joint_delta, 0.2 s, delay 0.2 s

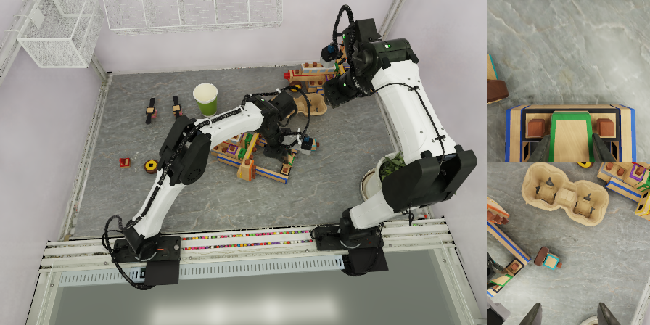R joints 7 86 95 -75 1 -15, 335 -264 265, 41 4 -91, 36 -93 11, 45. L joints -51 135 115 -55 26 59, 261 -145 65, -21 -44 -87, -91 41 1, 31. Camera -163 7 844, 47 -1 -88, -6 -100 -2

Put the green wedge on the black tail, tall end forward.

R500500500500500500501 L500514481521499500469
